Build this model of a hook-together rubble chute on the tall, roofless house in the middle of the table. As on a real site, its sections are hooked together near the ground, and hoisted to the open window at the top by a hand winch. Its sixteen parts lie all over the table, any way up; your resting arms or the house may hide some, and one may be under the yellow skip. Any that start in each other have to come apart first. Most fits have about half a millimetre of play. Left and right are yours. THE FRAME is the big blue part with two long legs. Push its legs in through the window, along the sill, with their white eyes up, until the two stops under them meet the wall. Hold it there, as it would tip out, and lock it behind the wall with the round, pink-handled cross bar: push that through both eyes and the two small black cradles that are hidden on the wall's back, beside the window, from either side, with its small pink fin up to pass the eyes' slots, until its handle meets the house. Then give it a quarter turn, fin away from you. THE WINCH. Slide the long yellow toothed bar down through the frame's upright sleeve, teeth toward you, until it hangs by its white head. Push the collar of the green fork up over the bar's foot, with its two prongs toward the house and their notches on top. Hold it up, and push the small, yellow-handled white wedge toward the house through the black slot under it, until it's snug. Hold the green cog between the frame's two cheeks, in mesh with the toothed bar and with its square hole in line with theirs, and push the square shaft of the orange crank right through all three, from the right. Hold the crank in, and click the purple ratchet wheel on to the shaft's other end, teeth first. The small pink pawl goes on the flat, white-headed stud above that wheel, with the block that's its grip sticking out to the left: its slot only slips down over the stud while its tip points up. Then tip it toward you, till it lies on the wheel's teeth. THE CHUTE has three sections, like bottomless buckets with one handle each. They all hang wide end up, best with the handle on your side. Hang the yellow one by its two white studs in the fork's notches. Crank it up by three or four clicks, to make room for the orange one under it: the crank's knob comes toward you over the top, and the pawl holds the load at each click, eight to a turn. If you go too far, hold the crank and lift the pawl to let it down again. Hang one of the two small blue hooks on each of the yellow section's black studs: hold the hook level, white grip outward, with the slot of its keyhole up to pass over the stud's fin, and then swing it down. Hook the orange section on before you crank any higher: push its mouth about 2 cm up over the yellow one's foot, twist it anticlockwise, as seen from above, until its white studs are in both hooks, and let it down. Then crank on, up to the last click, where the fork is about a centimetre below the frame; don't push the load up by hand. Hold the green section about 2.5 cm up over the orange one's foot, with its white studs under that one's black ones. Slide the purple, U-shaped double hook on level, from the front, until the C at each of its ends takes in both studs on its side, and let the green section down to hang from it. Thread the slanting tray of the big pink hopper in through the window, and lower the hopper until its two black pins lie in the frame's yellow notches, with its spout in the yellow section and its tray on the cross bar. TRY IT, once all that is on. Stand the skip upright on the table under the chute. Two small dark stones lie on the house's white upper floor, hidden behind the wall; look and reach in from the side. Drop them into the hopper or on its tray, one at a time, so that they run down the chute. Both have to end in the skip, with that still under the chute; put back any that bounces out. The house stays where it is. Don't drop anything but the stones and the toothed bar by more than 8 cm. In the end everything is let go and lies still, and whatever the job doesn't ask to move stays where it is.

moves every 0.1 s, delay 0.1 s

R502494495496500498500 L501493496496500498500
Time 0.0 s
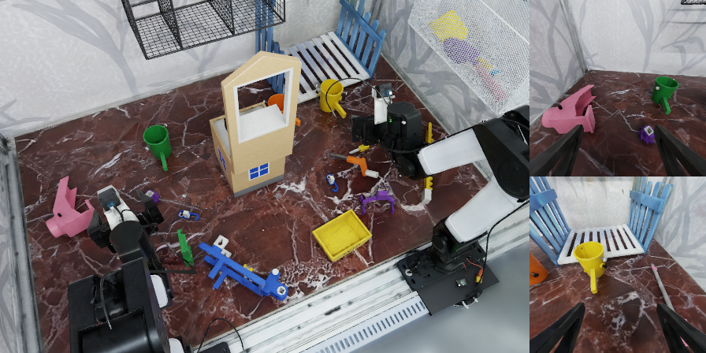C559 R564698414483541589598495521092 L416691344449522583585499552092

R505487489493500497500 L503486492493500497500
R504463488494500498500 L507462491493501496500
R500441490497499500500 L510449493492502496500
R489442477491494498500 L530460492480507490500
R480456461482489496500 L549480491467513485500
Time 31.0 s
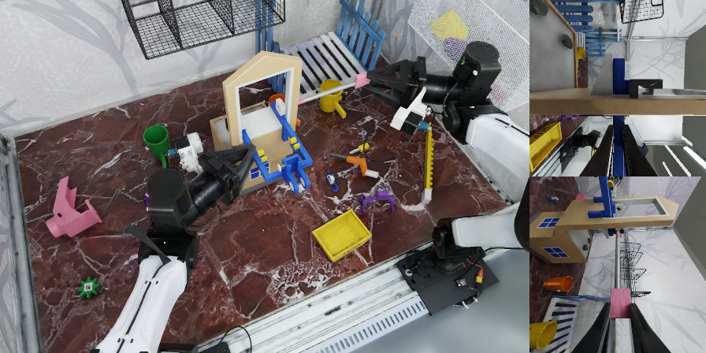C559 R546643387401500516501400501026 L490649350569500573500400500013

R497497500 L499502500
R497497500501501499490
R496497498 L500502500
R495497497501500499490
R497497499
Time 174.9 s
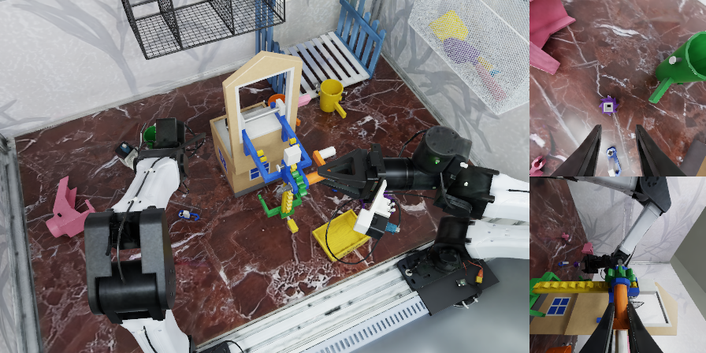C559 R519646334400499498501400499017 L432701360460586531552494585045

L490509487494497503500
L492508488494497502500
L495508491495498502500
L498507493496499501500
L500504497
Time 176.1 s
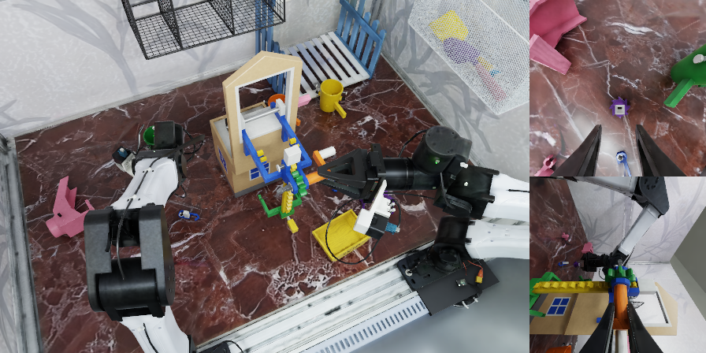C559 R519646334400499498501400499017 L429703357456587524549500587045

L495513512503502498500
L495517512502502498500
L495518511502502498500
L496516510502502498500
L497513509502502498500
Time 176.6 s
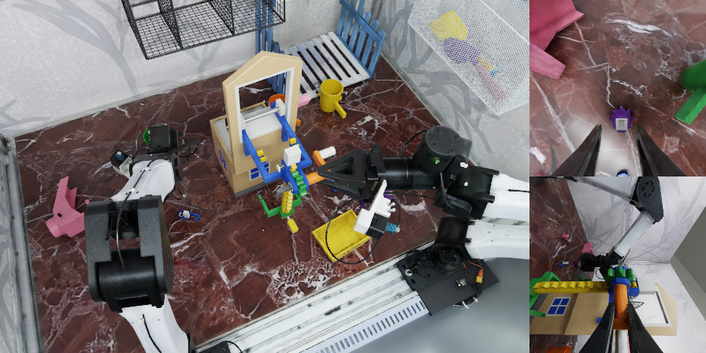C559 R519646334400499498501400499017 L426709359456587524548501587045

L499509507502502498500
L501505505502502498500
L503502504501502497500
L503501504501502497500
L503500504502502497494
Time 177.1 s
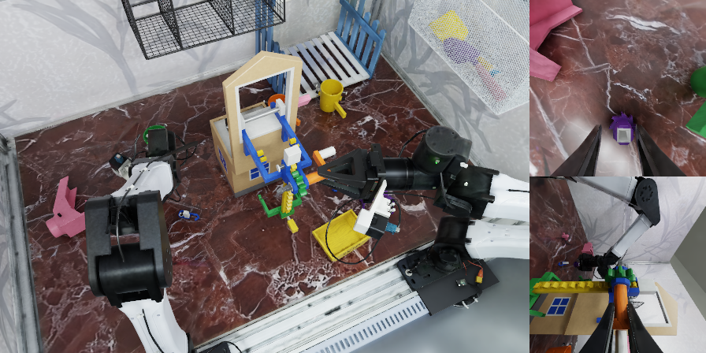C559 R519646334400499498501400499017 L424712359456587523548501588045

L503500504502502498494
L504500505502502498490
L504500505502502498493
L503499505502502498463
L503499504501501499466
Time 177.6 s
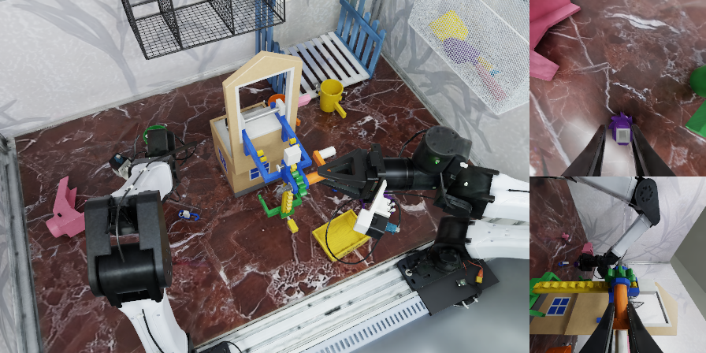C559 R519646334400499498501400499017 L425712359457587524548500587033

L502499503501501499481
L502499502501501499481
L502499502501501499481
L502492499499500499490
L502485495497500499490
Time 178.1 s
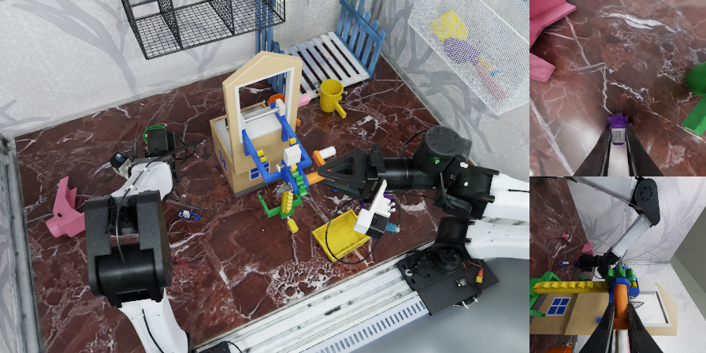C559 R519646334400499498501400499017 L425712360458587525550499587020

L501477498499500499490
L499468502501499501490
L498470503503499501490
L498475502503499502490
L498483499
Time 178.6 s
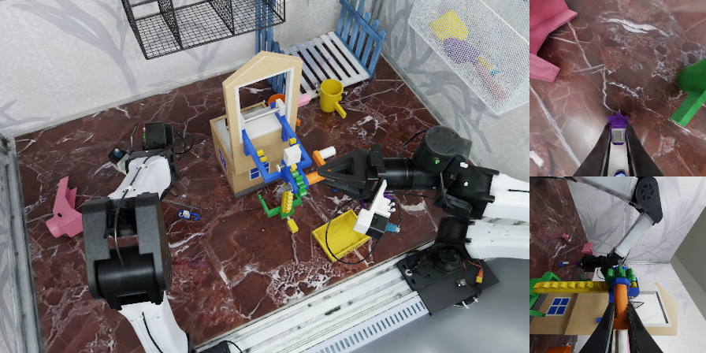C559 R519646334400499498501400499017 L426707360459588525550499586020

L498487499
L498488499
L498487500
L498487501
L498489502
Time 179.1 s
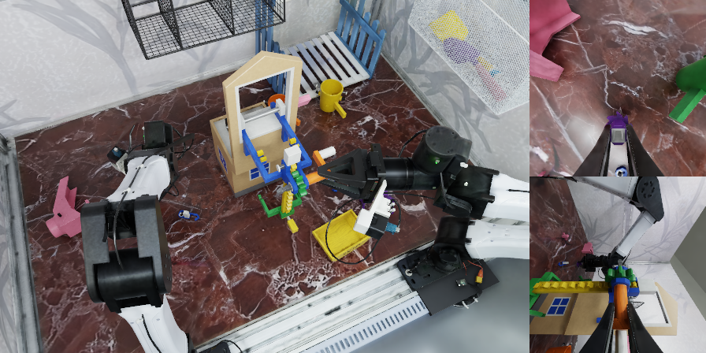C559 R519646334400499498501400499017 L426706360459588524550499586020

L498494501
L498499499
L498501499
hold
hold
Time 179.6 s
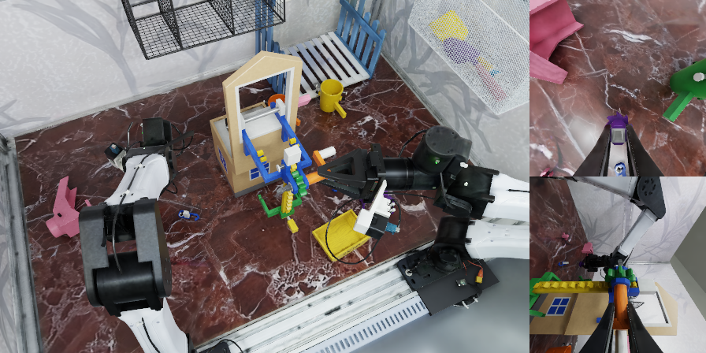C559 R519646334400499498501400499017 L425703360458587526550499587020

hold
hold
hold
L517491500508502492490
L533480500516504484490
L550465494524507476490
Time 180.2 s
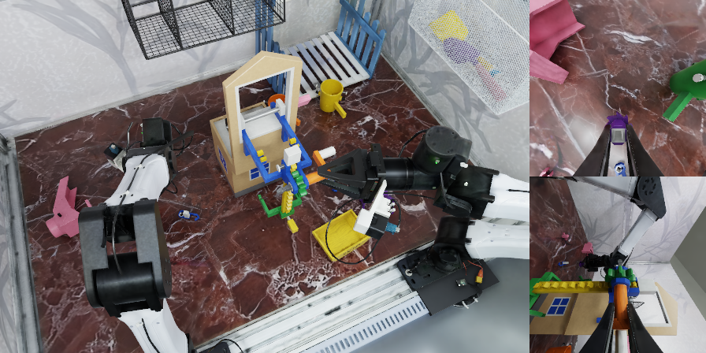C559 R519646334400499498501400499017 L426702359459587527549496587020

L561454492529509472490
L566451490531511470490
L568453488530513469490
L567456484529514468490
L567455482528515468490
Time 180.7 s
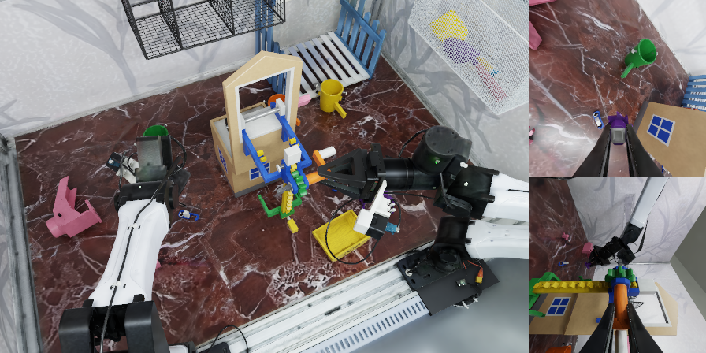C559 R519646334400499498501400499017 L445683352488579560549452573020

L566453479528516468490
L566450478528517468490
L564450474528518468490
L562449472528519468490
L559449468527519469490
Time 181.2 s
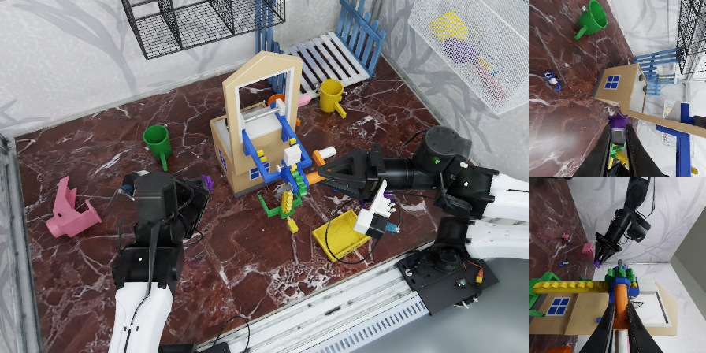C559 R519646334400499498501400499017 L464667341518554582536419546020

L558447466527520469490
L552448464527519470490
L546450464526518471490
L543465474519516480490
L542480486511514488490
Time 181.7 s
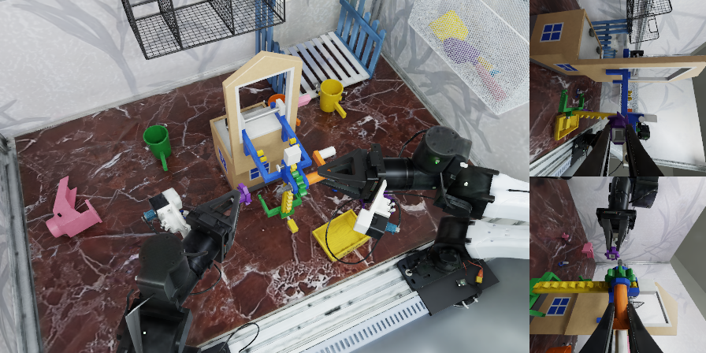C559 R519646334400499498501400499017 L485649324551510586507400507020

L528489496507508494490
L513493502505503496490
L502495503505500497490
L501494502505500498490
L502496501504501499490
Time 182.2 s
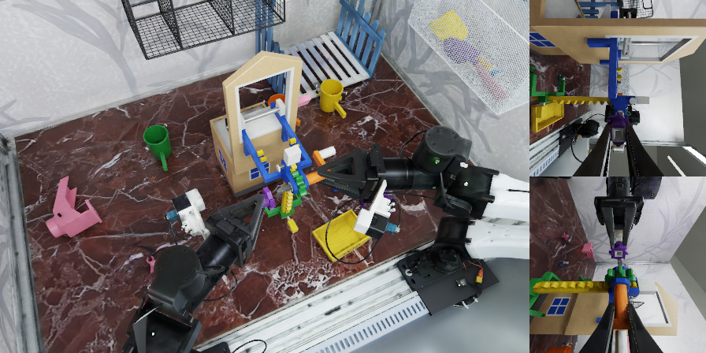C559 R519646334400499498501400499017 L494646322559502581500400502020

L503496501504502499490
L503497500503502499490
L503497500502502500490
L502498500
L502498499
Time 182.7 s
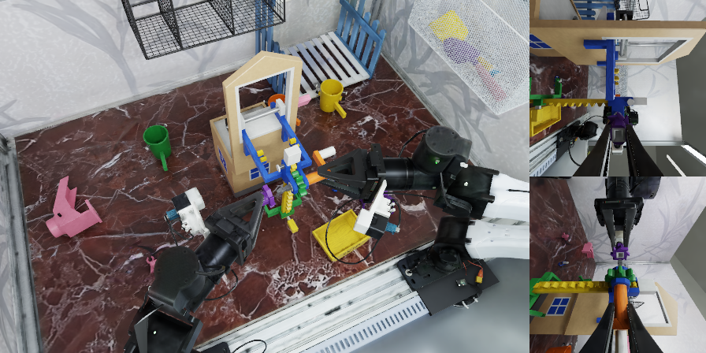C559 R519646334400499498501400499017 L494645323558499581499400500020

hold
hold
hold
hold
hold
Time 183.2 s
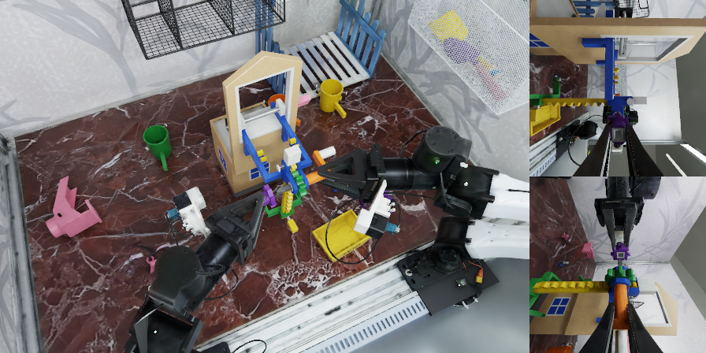C559 R519646334400499498501400499017 L494645322559499581499400500020

hold
L501499501
L502499503500500499490
L504500504499500500490
L505501504499501500490
L504498503
L502495501
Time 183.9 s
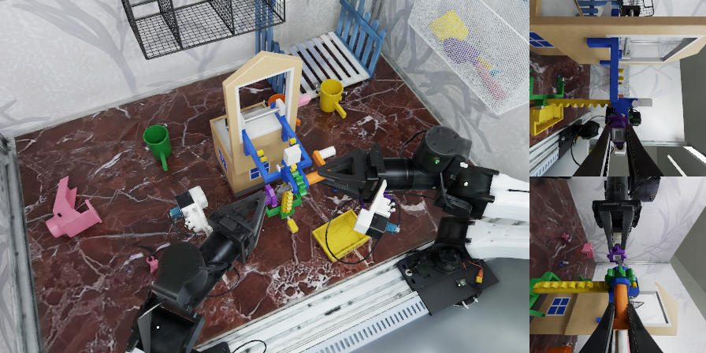C559 R519646334400499498501400499017 L495647324559502581500400502020

L502493500
L501492499
L501492499
L501493499
L501493500
L501494500
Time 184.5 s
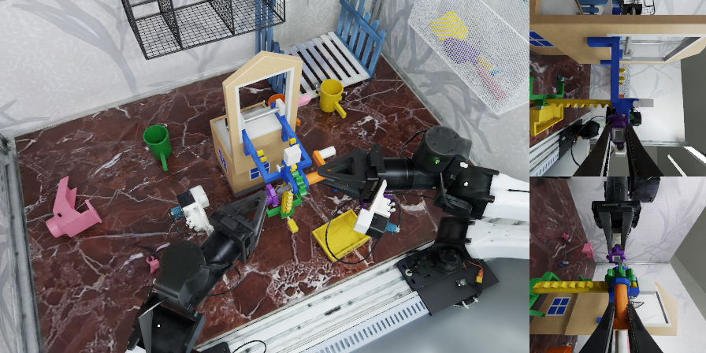C559 R519646334400499498501400499017 L495647324559502580500400502020

L500495500
L500498500
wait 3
L500500501
L501498501500499499490
L501498502
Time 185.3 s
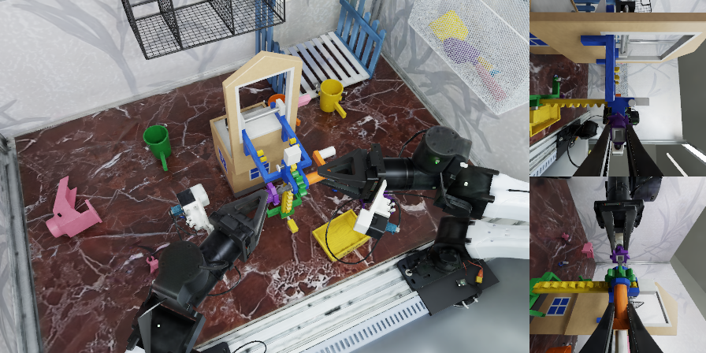C559 R519646334400499498501400499017 L495645324560500580499400500020

L502499502
L500499503
L501499502
L500499503
L501498503
